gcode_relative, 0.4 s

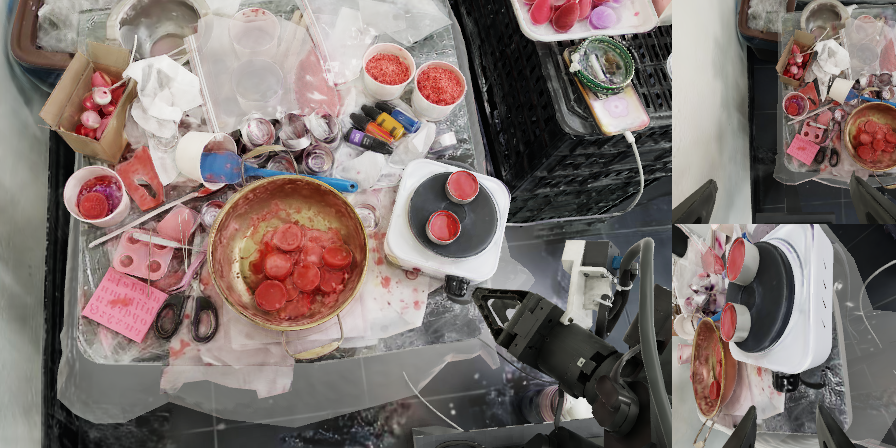R 190 -210 62, 64 41 -65, -25 -69 -68, 39. L 277 273 317, 47 -2 -88, -1 -100 2, 92. Camera 106 6 678, 29 -8 -95, -9 -99 5

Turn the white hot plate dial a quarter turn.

T1 G91 G1 X1.6 Y1.7 Z-2.6 A0.2 B0.0 C-0.3 S38.5
